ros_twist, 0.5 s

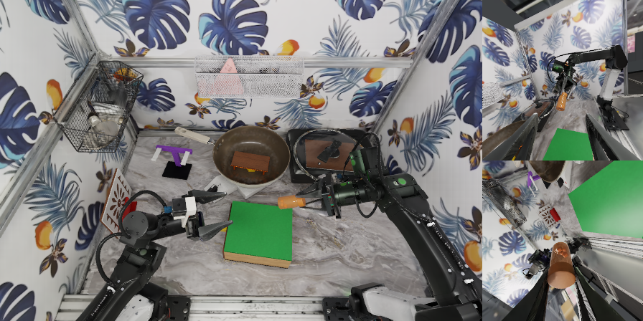R 219 -115 304, 9 87 -48, -50 -38 -78, 34. L 163 91 361, 18 -96 21, -95 -23 -20, 65. Camera -122 54 902, 62 0 -78, 0 -100 1

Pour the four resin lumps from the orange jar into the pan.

right_twist: {linear: {x: -0.025, y: 0.092, z: 0.055}, angular: {x: 0.24, y: 0.10, z: 0.22}}
right_gripper: {position: 0.000}
left_twist: {linear: {x: 0.000, y: 0.000, z: 0.000}, angular: {x: 0.00, y: 0.00, z: 0.00}}
left_gripper: {position: 0.065}
